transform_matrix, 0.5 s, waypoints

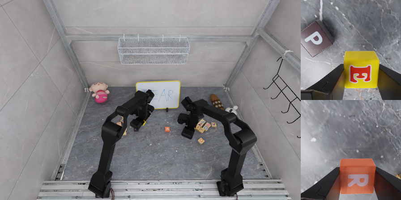R 315 -177 45, -3 -2 -100, 87 -49 -2, 25. L 373 116 45, -4 1 -100, 84 -54 -4, 25. Camera -125 79 864, 64 -1 -76, -1 -100 1
right matrix: 0.486 0.873 -0.031 0.315 0.873 -0.487 -0.018 -0.177 -0.031 -0.018 -0.999 0.045; gripper: 0.025
left matrix: 0.541 0.840 -0.039 0.373 0.841 -0.541 0.013 0.116 -0.010 -0.040 -0.999 0.045; gripper: 0.025

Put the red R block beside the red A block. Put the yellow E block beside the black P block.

right matrix: 0.261 0.965 -0.029 0.328 0.965 -0.262 -0.022 -0.158 -0.029 -0.022 -0.999 0.045; gripper: 0.000
left matrix: 0.299 0.954 -0.034 0.362 0.954 -0.299 0.011 0.088 0.000 -0.036 -0.999 0.046; gripper: 0.000
